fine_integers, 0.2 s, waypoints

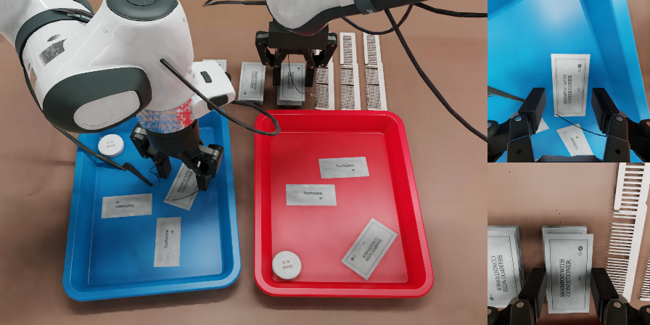R 579 -93 32, -2 -2 -100, -8 -100 2, 46. L 372 100 28, 0 0 -100, -33 -94 0, 56. Camera -3 -5 702, 51 1 -86, 0 -100 -1
57879,-9288,3154,31169,-1226,-260,4588,37182,9984,2775,30948,-5281,-71,5645

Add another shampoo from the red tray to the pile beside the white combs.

58261,-9023,2337,31281,-1282,-25,3621,37074,9789,1665,30969,-5290,-59,5608
